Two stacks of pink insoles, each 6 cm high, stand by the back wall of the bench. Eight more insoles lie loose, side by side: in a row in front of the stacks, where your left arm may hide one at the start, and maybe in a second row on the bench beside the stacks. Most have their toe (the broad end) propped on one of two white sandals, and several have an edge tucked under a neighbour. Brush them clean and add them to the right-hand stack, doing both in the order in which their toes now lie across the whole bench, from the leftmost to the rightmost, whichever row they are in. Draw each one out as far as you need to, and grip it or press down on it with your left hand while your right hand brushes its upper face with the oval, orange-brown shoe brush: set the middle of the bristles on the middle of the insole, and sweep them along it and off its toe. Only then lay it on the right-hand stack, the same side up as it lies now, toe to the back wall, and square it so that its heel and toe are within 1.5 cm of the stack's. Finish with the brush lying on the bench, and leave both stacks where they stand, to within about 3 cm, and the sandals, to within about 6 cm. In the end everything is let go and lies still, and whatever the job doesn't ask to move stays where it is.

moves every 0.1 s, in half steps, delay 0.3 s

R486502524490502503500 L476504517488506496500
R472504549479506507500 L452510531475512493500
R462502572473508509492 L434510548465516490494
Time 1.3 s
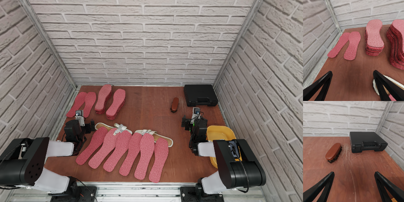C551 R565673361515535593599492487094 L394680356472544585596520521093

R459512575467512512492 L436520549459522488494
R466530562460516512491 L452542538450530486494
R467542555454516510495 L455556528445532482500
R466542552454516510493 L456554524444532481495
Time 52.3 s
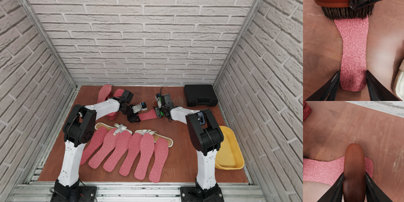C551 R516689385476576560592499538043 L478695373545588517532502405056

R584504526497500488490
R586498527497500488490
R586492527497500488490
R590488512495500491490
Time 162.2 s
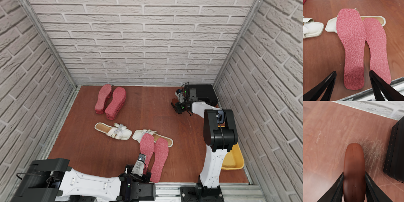C551 R547687391477579557593500537043 L487687289515575564596505471074

L486550504
L489548504
L490538503
L488532503
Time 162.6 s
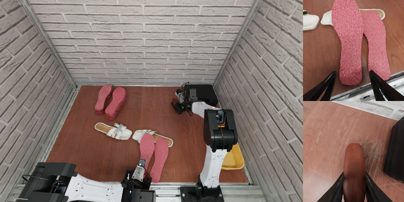C551 R547687391477579557593500537043 L487691285515576564596505471074

L488524503
L485524503
L485524503501498506500
L485524503501498506500
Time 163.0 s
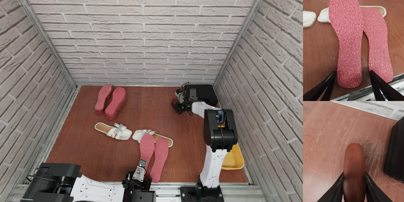C551 R547687391477579557593500537043 L488693285516576564596504471074

L485520503501498506500
L489516501
L494508501499498502472
L494506501498500503471
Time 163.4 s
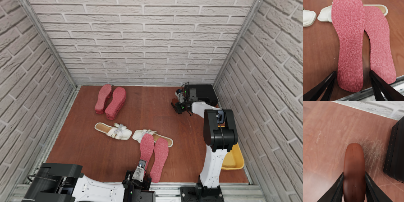C551 R547687391477579557593500537043 L487695286515575564596505472074

L493506499499500504484
L493506499499500504489
L493506499499500504490
L493506499499500504490
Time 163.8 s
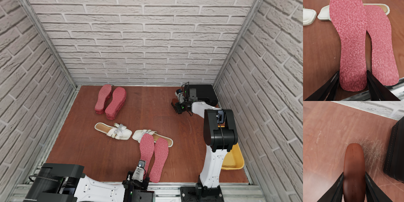C551 R547687391477579557593500537043 L487696286515575564596504472057

L492484507493500505490
L493464515489500507490
L493442522487500507490
L501424521485502503490
L513410516484504498490
L519406512485506496490
L520406513485506496490
